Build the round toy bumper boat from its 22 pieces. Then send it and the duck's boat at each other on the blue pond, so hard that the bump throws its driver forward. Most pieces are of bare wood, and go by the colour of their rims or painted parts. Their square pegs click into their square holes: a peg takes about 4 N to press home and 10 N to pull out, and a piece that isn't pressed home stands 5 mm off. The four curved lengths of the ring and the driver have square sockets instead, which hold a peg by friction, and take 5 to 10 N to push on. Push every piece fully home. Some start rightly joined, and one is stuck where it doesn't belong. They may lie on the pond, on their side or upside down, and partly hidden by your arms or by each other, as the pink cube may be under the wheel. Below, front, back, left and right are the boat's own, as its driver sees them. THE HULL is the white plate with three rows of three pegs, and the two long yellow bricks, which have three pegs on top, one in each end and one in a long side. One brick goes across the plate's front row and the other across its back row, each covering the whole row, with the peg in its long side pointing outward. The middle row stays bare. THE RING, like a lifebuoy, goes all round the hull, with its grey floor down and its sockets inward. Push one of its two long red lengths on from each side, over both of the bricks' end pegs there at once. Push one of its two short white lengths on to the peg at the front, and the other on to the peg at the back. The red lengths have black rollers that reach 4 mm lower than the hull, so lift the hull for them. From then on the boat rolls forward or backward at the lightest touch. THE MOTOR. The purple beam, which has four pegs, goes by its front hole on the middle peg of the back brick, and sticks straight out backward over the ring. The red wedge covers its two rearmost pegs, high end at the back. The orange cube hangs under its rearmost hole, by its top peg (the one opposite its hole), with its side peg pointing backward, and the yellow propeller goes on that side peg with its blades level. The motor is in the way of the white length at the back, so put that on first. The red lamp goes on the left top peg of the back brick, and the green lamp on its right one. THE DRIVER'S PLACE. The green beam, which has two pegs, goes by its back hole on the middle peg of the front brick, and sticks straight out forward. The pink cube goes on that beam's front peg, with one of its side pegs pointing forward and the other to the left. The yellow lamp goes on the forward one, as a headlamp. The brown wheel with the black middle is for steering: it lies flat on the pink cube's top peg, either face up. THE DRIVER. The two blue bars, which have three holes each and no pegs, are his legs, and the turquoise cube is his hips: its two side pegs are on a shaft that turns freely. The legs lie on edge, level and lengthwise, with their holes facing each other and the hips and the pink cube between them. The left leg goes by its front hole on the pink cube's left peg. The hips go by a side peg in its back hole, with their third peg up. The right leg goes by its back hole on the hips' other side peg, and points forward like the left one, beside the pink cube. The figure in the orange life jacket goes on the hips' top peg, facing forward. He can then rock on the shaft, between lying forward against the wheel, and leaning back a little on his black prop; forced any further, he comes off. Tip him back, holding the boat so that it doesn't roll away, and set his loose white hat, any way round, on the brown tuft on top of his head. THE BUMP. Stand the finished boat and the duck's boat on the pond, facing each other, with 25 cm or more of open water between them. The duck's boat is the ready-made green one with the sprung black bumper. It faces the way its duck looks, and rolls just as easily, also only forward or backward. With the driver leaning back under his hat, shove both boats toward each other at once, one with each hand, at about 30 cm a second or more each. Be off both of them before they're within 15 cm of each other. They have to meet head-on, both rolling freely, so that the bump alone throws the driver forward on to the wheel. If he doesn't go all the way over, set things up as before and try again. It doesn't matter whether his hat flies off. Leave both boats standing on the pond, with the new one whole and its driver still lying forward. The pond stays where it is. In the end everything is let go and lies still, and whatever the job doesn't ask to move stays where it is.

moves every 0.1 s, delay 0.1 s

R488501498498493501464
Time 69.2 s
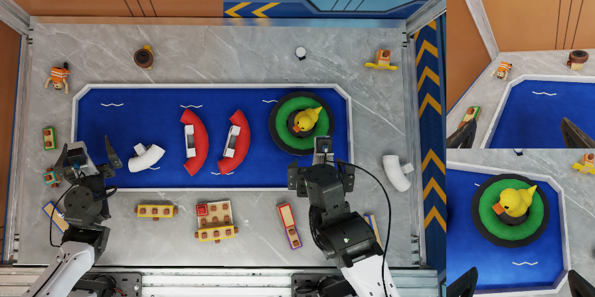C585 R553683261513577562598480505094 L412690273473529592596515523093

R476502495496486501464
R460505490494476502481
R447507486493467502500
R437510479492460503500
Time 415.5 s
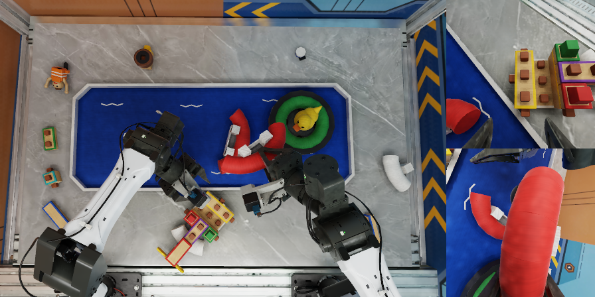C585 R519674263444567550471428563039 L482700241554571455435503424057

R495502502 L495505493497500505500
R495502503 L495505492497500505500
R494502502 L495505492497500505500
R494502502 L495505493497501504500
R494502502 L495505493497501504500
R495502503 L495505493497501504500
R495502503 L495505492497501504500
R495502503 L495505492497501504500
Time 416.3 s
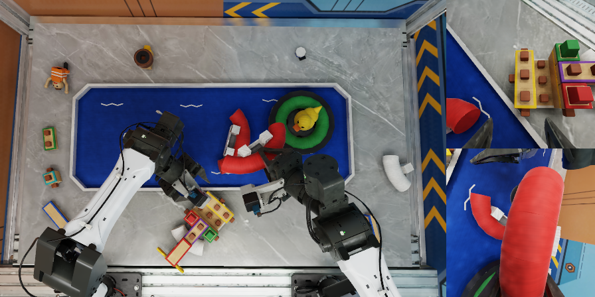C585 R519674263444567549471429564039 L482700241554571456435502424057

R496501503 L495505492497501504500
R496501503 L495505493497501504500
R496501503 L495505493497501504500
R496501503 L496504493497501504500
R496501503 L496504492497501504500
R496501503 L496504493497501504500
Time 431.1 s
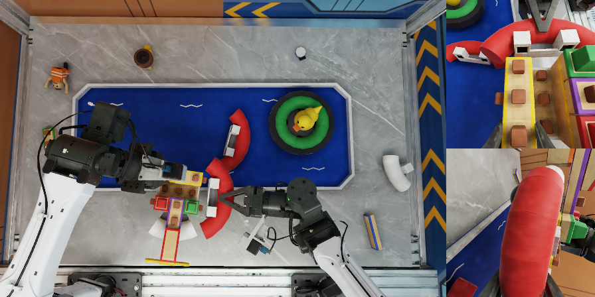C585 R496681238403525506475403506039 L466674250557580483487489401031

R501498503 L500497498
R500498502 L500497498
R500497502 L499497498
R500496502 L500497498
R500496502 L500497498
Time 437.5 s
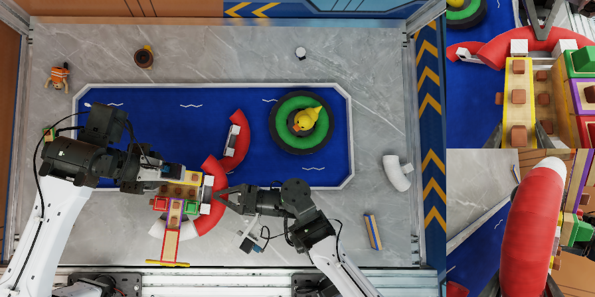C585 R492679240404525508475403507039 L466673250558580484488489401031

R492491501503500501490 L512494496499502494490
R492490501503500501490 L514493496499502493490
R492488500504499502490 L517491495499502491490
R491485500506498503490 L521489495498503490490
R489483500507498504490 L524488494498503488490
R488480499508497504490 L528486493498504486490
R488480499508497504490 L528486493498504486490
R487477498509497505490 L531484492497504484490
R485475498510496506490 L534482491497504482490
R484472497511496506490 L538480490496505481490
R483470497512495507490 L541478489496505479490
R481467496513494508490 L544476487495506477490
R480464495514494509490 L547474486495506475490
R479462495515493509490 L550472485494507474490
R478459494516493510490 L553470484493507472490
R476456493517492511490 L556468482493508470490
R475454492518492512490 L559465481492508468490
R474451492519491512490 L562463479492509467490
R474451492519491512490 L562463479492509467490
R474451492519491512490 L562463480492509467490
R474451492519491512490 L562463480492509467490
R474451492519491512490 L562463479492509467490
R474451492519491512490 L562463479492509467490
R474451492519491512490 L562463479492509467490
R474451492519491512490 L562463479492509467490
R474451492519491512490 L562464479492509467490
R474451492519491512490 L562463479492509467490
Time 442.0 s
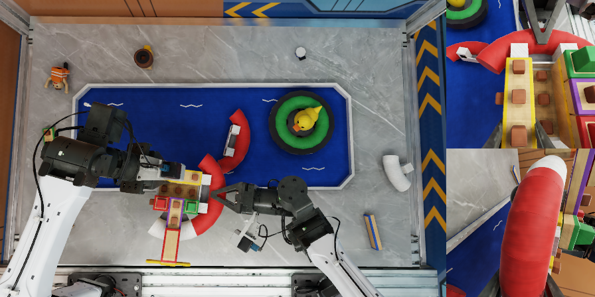C585 R492679240404526507474404507039 L466673251559580485490489401031

R486473494509494504490 L536484489496505482490
R485469492510494505490 L539482488496506481490
R483466491511494505490 L543480487496506479490
R483465491512494505490 L543479487496506479490
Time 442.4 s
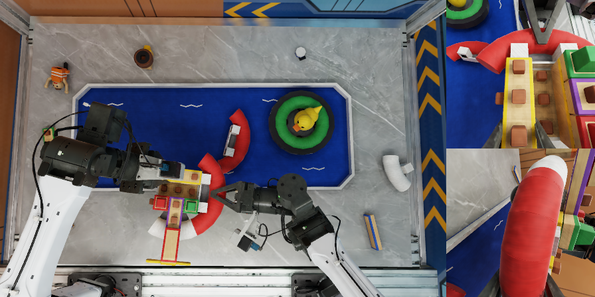C585 R492679240404527506473404507039 L466673251559579485490489401031

R482463490513494507490 L546478486495507477490
R480461489514494509490 L549476485495507476490
R478459488515494511490 L552474484494508474490
R477457487516494513490 L555472483494508472490
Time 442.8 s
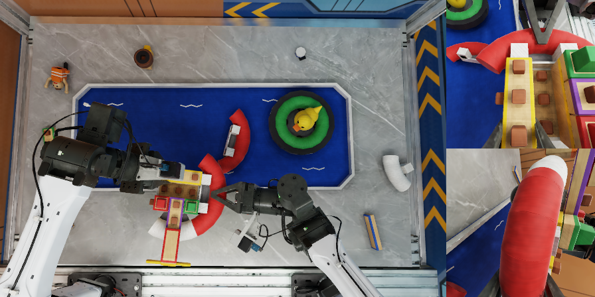C585 R492678240404528506472404508039 L466673250559579485490488401031

R477456487517493514490 L558470481493509471490
R476454488518492515490 L561467480493509469490
R475453488519491515490 L564465480492509467490
R475453488519491514490 L564465480492509467490
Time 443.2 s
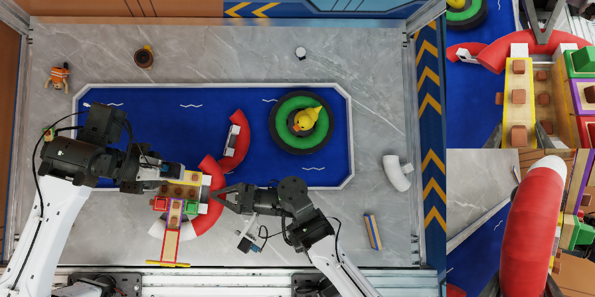C585 R492678240404527507474404508039 L466673250559579484489488401031

R475453489519491514490 L563466480492509468490
R475453488519491514490 L563466480492509468490
R475453488518491514490 L563466480492509468490
R476453488519491514490 L563466480492509468490
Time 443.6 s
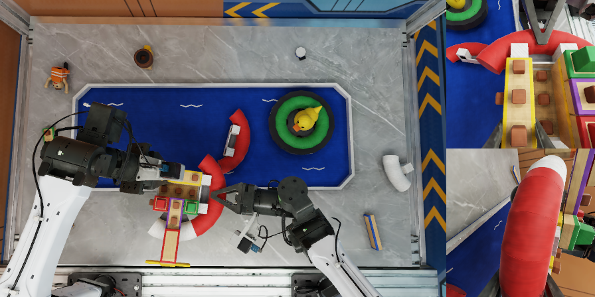C585 R492678240404526507474404508039 L466673250559579484489488401031

R475453488519491514490 L563466480492509468490
R475453488519491514490 L563466480492509468490
R476453488519491514490 L563466480492509468490
R476453488519491514490 L563465480492509468490
R475453488519491514490 L563465480492509468490
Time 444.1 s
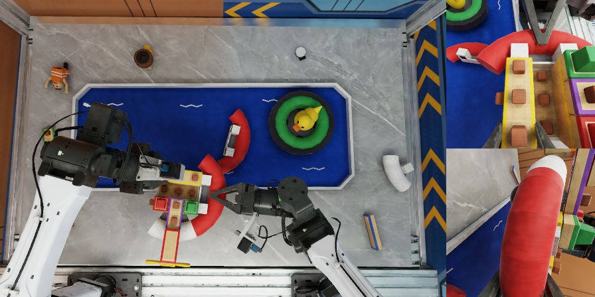C585 R492678240404526507474404508039 L466673250559579484489488401031

R476453488519491514490 L563466480492509468490
R476453488519491514490 L563466480492509468490
R476453488519490514490 L563466480492509468490
R500500500500500500490 L500500500500500500490
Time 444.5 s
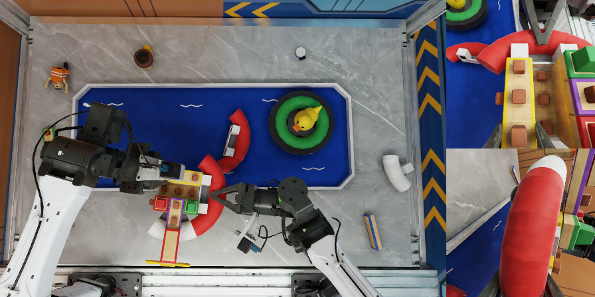C585 R492678240404526507475404508039 L466673250559579484489488401031

hold
R500499499 L502499499
R499498498 L503499500
R501501499500500500490 L500499500500500500490
R502503500499501499490 L498500500
R503504500 L496500500500499502490
R504506501498502498490 L494501500
R504505501498502498523 L494501500
R503505501498502498523 L494501500
R503506501498502498522 L494501500
R504505501 L494501500
R504506501498502498500 L495501500
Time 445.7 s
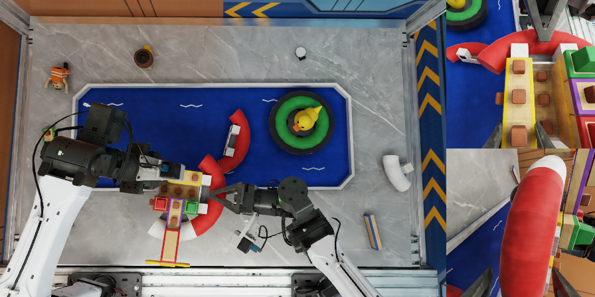C585 R492678240404526507475404508062 L466673250559579484489488401031

R504506501498502498500 L496501499
R504506501498502498500 L496500500
R512504499498501498500 L496500500
R521503498498501498500 L496500500
R529500496498501498500 L496500500
R536497494 L496500500
R533496504496505499500 L496500500
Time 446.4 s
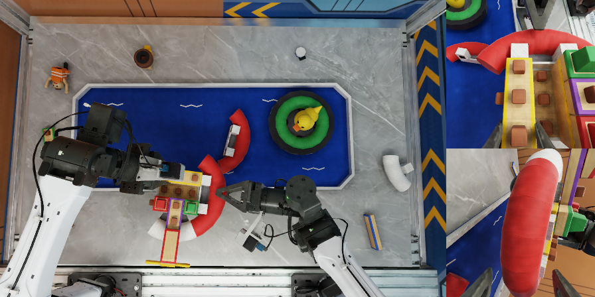C585 R498676242404525511475403507062 L466673250559579484489488401031

R529498516495510499500 L496500500
R521501517494511498500 L496500500
R520503524492514499500 L487500499
R520504532491517499500 L479499498
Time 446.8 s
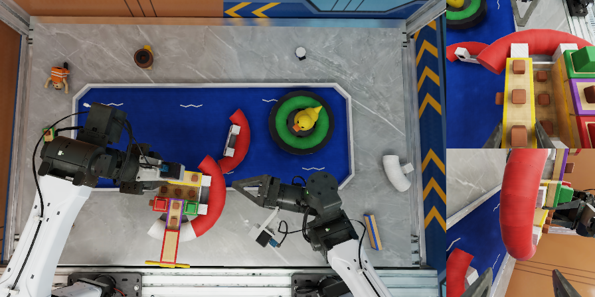C585 R504675246405525518476403510062 L466673250559579484490487401031

R519502533492518500500 L470500498
R516501530494516500500 L466501497
R510502516496510500500 L486505495502506499490
R505502506497505500500 L507510493504509497490
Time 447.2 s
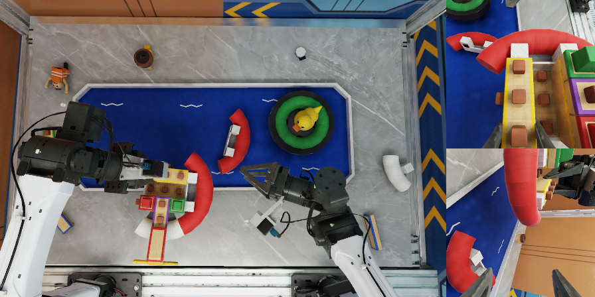C585 R509675254408526529478404518062 L457672251560579486493488401031

R504502502497503500500 L528516489504510495490
R504503502497502500500 L539518489504510494490
R503503502498502499500 L544518492504508492490
R503503502498502499500 L535510499504504492490
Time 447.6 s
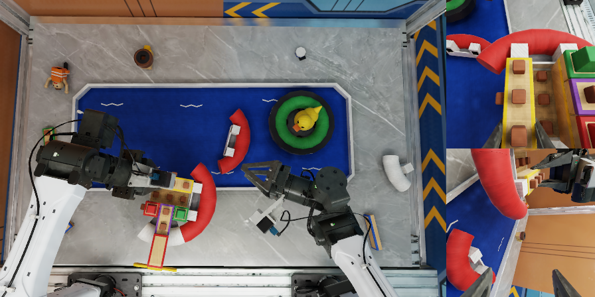C585 R509675255408526531479404519062 L462679246559579481483489402031

R504503502498502499500 L533512498504503491490
R504503502498502499500 L534514495504503490490
R504503502498502499500 L538519490503505490490
R503503502498502499500 L534514492503504490490
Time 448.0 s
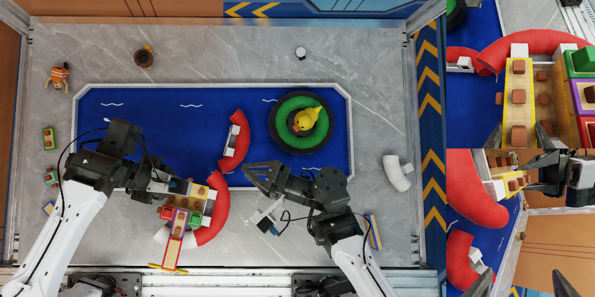C585 R509675255408526531479404519062 L471685243561577479478491403031

R503503501498502499500 L533514492503504490490
R503503502498502499500 L531517491503504489490
R503503501498502499500 L532520488503504489490
R503503501 L528512491503504490490
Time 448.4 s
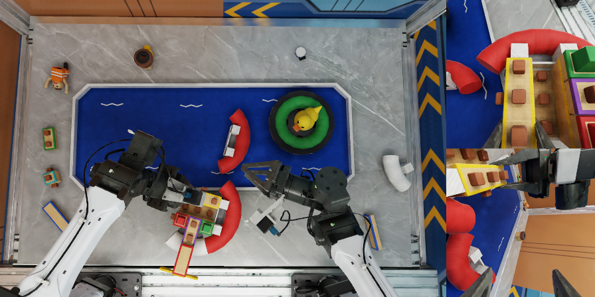C585 R509675255409526531479404519062 L479695236563574475471491405031

R503503501498502499500 L525510494503503490490
R503503501 L522509497503502490490
R503503501 L519512495501502491490
R503503501 L518511494500502492490
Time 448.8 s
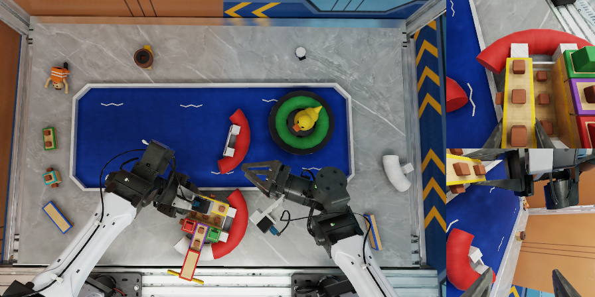C585 R509675255409526531479404519062 L482699233564572474469493405031

R503503501 L517507496500502492490
R503503501 L515508498500502493490
R503503501 L513509499500502494490
R503502500 L512510499499501494490
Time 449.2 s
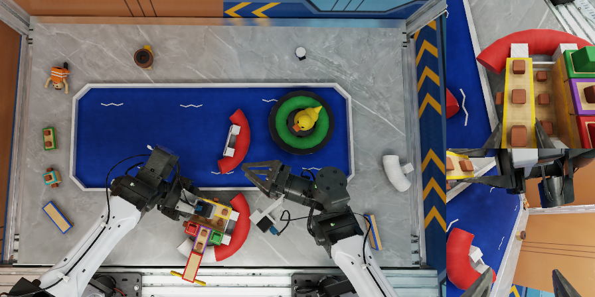C585 R509675255409527531479404520062 L484702232566571474467495406031

R502502500 L512511499498501495490
L511510499498501495490
L509507501499501496490
L507503503500501496490
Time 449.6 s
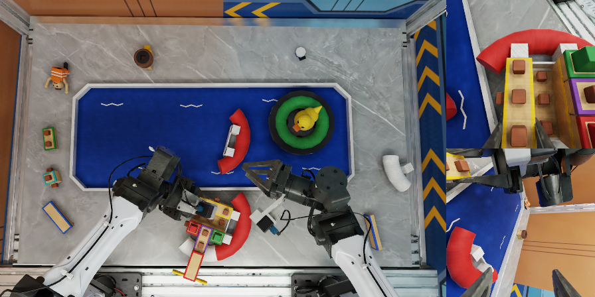C585 R510675255409527532479405521062 L485704232566570474467497406031

L507502503499501496490
L507502502499501496490
L508502502499501496490
L508502502499501496490
L508502502499501496490
L508502502499501496490
L508502502499501496490
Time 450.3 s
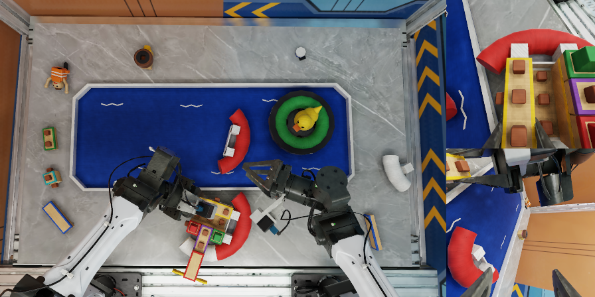C585 R510676255409528532479405521062 L485704232566570474467497406031

L507502502499501496490
L505500502500501497490
L504498501
L503497501
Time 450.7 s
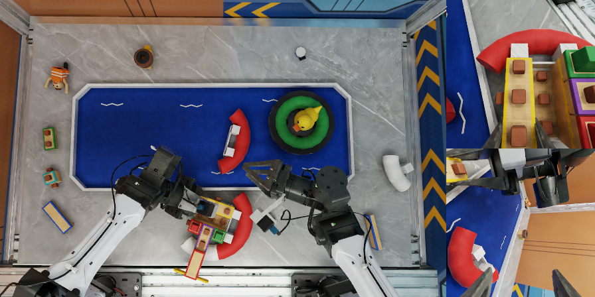C585 R510676255409528532479405521062 L486705232568569474467496406031

L503498501
L503498501
L503498501
L502498501
L502498501
L502498501
L502498501
L502498501
L502498501
L502498501
L502499501
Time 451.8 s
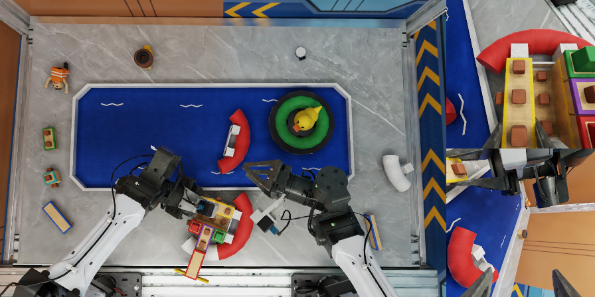C585 R510676255409528532479405521062 L486705232568568473467497406031

L502499501
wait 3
L500505499500500500490
L500509499499499500490
L500511498
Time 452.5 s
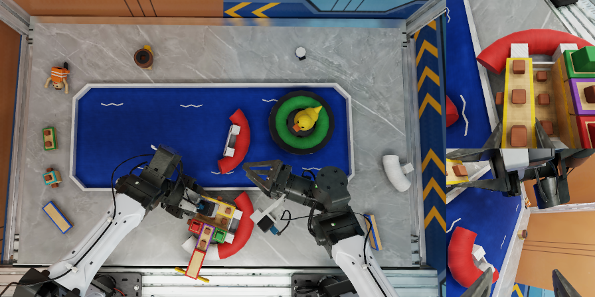C585 R510676255409528532479405521062 L487705233569568474466498406031

L499513496
L498514494
L498512494497499501490
L498511494497499501490
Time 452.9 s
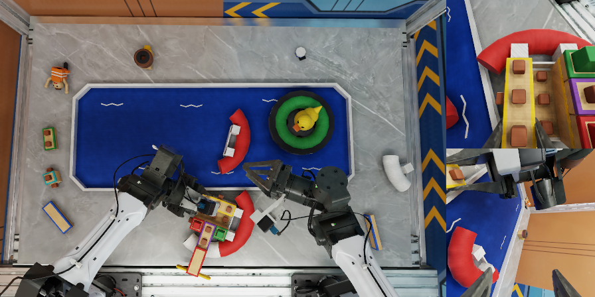C585 R510676255409528532479405521062 L487707233569568474466499406031

L498510495
L497507495
L497505496499499501490
L496504496
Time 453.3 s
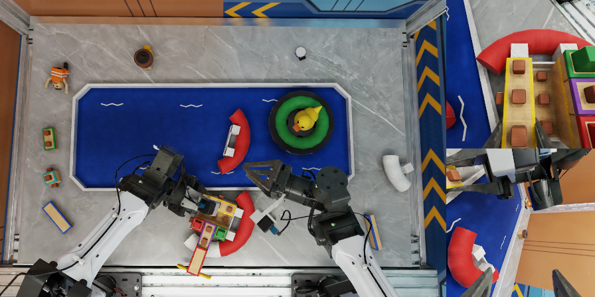C585 R510676255409528532479405521062 L488708233570567474466499406031

L496504496
L496504496
L496504496
L496504496
L496504496
L496504496
L496504496
L496503497
L497501498
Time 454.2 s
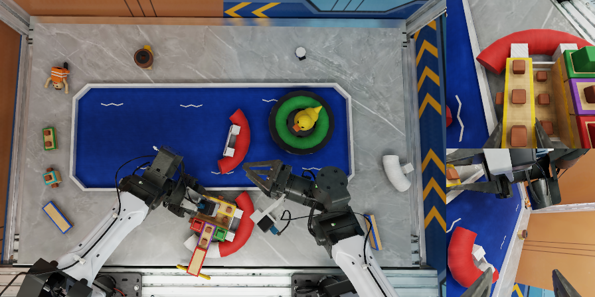C585 R510676255409528532479405521062 L488709233570567474466499406031

L498501499
L498501499
L498501499
L498501499
L498501499
L498501499
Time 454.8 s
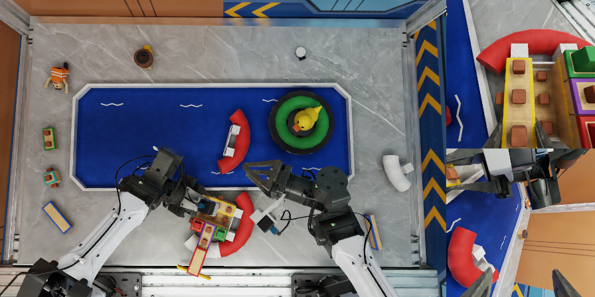C585 R510676255409528532479405521062 L488709233570567474467498406031

L498501499
L498501499
L498500499
L498501499
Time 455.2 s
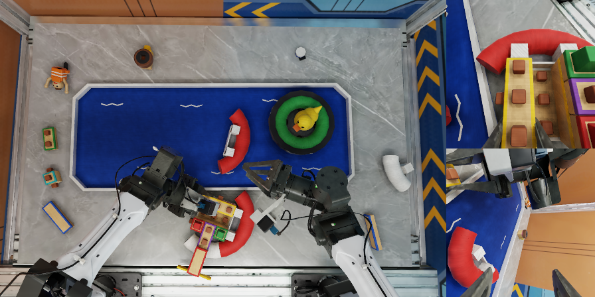C585 R510676255409528532479405521062 L487709233570567474467498406031

L498501499
L498501499
L498501499
L498501499
L498501499
L498501499500501501523
L498501499500501501523
L499501499500501501521
L499502503
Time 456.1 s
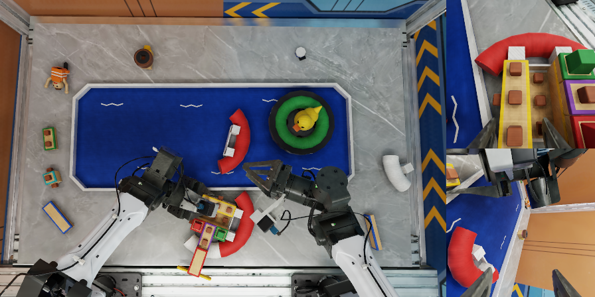C585 R510676255409528532479405521062 L487708231570566472467496406052

L499503505503500502500
L498503506504500502500
L499503506504500502500
R494502507494502498507 L492494510505500501500
R488505514488505496507 L486485513505500500500
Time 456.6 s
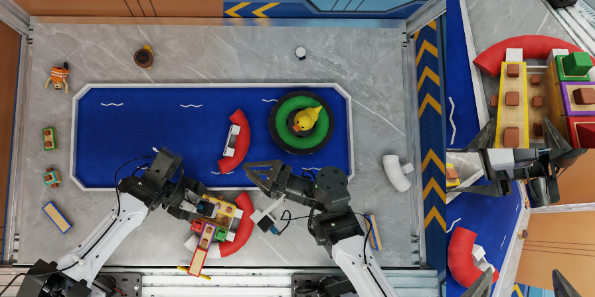C585 R510676255409528532478405522063 L487708230570565471466495406053

R480508525480509491500 L480472513505499500500
R473514531473512488500 L478462514506499500500
R472524530466516482500 L471460495504500501500
R474534524462520477500 L463464478502501503500
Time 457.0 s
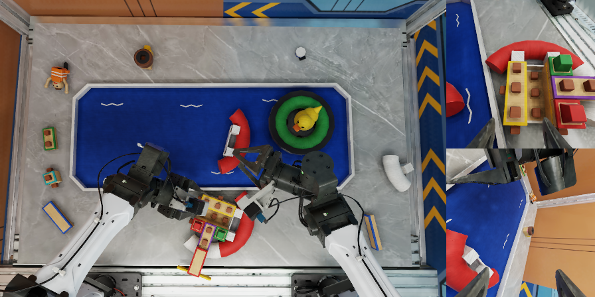C585 R503675263414538534474411537068 L482699233573564474469497405053

R479542514461522472500 L456485461500501504500
R483547505462524468500 L452507450499501505500
R491551494465524463500 L459528454500501505500
R497551486468524459500 L468536465502501504500
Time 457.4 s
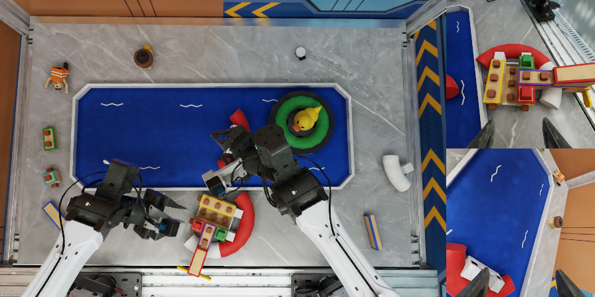C585 R491682270435570530465438570068 L468693219574563476472496404053

R506549477473524455500 L479533480505502503500
R512545472478523452500 L485528490506502502500
R520539466485521448500 L492518500507503503500
R526533465490518446500 L495512505506503504500
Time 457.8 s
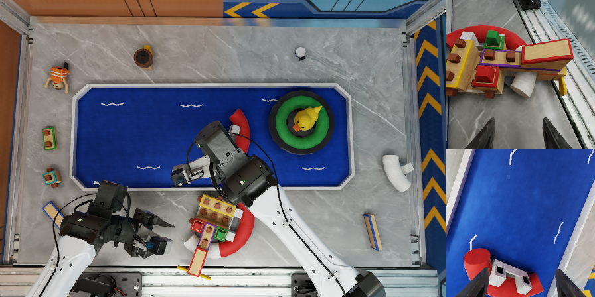C585 R487691265473594523461468586068 L462701210573563474472494404053

R530526466496514449500 L497508507506502504500
R533519471500511452500 L496508507505502504500
R533518480501508463500 L496508506504502504500
R530519490501505474500 L496508506504502504500
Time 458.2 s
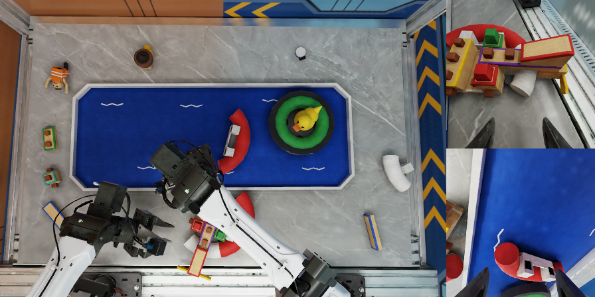C585 R488697257510597522460483590068 L463701211573563475471495404053

R525512495500503484500 L496508505504502504500
R520506498499502490500 L496508505503501504500
R514504498498501492500 L496508505503501505500
R512504497498501493500 L496508505503502505500
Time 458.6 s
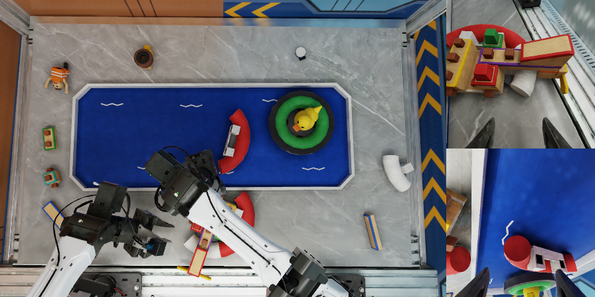C585 R492699256523594524461486591068 L463701211573563475471496404053

R510504497497500494500 L496508505503502504500
R509504497497500494500 L496508505503501504500
R509505497497500494500 L496508505503501505500
R508505497498500495500 L496508505503501505500
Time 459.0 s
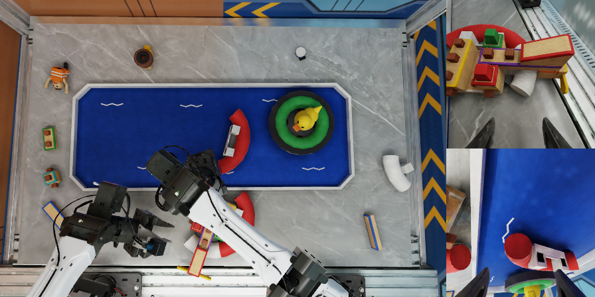C585 R493698256524594524462487591068 L463701211574563475471496404053

R507504497498499495500 L496508505503501505500
R507505497498499495500 L496508506503501505500
R507505497498499495500 L496508505503501505500
R507505497498499495500 L495508506503501505500
R507504497498499495500 L495508506503501505500
R507504498498499495500 L495508505503501505500
R507504497498499495500 L496507505503501505500
R506505497498499496500 L496508505503501505500
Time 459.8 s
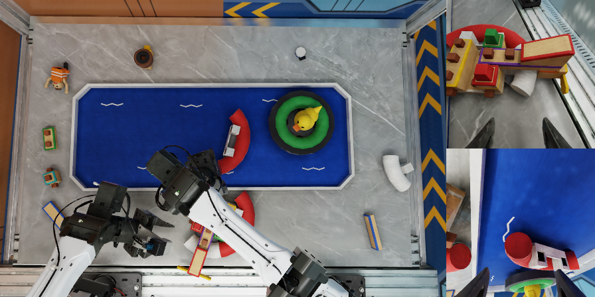C585 R493698256525594524462487591068 L463701211574563475471496404053

R506505497497499496500 L496508505503501504500
R506505497497499496500 L495508506503501505500
R505504497498500496500 L495508505503501505500
R505504497498500496500 L496508505503501505500
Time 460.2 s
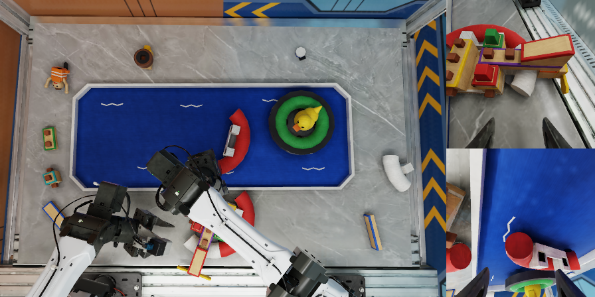C585 R494699256525594524461487591068 L463701211574563475471496404053

R505504497498499496500 L496508505503501505500
R505503497498499496500 L496508505503501505500
R505504497498499496500 L495508505503501505500
R505504497498499496500 L495508505503501505500
R505504497498499496500 L495507505503501505500
R505504497498500496500 L496507505503501505500
R505504498498500496500 L496507505503501505500
R505504498498500496500 L496507505503501505500
R504504498498499497500 L495507505503501505500
R503504498498499497500 L495507505503501505500
R503504498498499497500 L496506504502501504500
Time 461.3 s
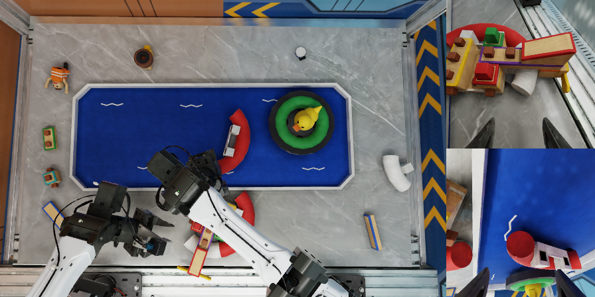C585 R494699255526594523461488591068 L462701211573564476471497404053

R503504499498500497500 L497506504502501503500
R503504499498500497500 L497505504502501503500
R505510500497500497500 L497505504502501503500
R506517502497500497500 L497505503502501503500
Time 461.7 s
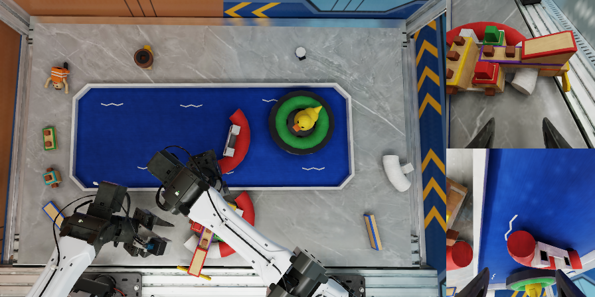C585 R494699255526594523461488591068 L462701211573564476471497404053

R507521503497500498500 L497505503502501503500
R507524502497499498500 L497505503502501503500
R505523503497499499500 L497505503502501503500
R502520504 L497505503502501503500
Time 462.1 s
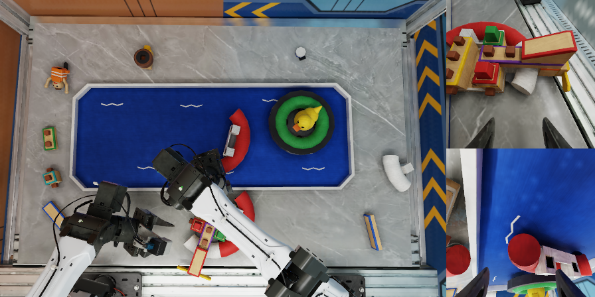C585 R497703256528594521462491592068 L462701211573564476471497404053

R501519505 L498505503501501503500
R502520504499498499500 L498503502
R502518502 L499502502
R502516502 L500501502
